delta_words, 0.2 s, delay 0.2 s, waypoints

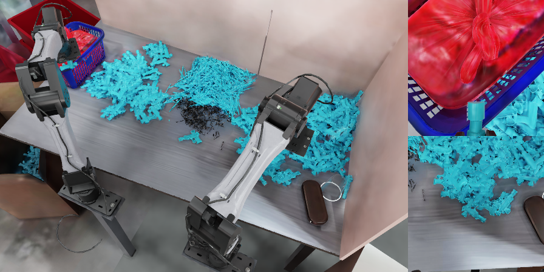R 197 692 468, 17 89 43, 91 3 -42, 92. L -503 823 914, -20 83 52, 93 0 36, 18. Camera 1001, 0 83 56, 100 0 0

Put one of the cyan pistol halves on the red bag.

R right 0 L left 47 up 9 away 58 tipaway 3 cw 1 tipleft 1 close 13
